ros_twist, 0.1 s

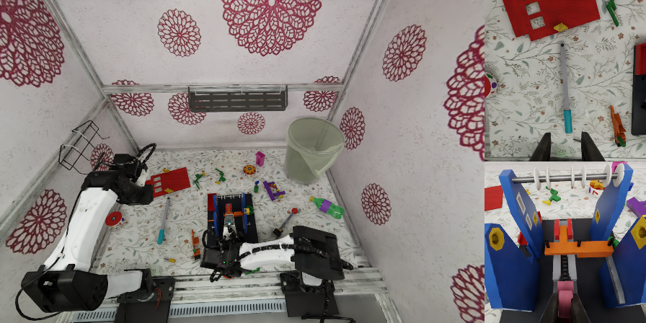R 189 -12 110, 87 4 -49, 3 -100 -3, 12. L 269 301 233, 32 -1 -95, 0 -100 1, 26. Camera -116 -46 884, 65 -3 -76, -4 -100 0

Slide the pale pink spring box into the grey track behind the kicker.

right_twist: {linear: {x: -0.028, y: -0.003, z: 0.012}, angular: {x: -0.03, y: -0.06, z: -0.02}}
right_gripper: {position: 0.000}
left_twist: {linear: {x: 0.000, y: 0.000, z: 0.000}, angular: {x: 0.00, y: 0.00, z: 0.00}}
left_gripper: {position: 0.026}
